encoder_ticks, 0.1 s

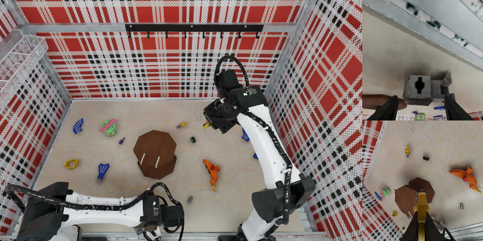R joints 18 95 113 -81 -6 67, 345 -177 297, 40 23 -89, -65 -61 -45, 8. L joints -81 98 63 -63 -19 67, 94 59 57, 31 18 -93, -51 86 0, 58. Camera -124 -61 876, 64 -1 -77, -1 -100 1
2248,3131,3330,1130,1978,2815,8,1121,3163,2761,1327,1829,2805,58

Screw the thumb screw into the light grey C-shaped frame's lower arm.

2248,3131,3330,1130,1978,2815,0,1131,3173,2738,1366,1823,2819,58
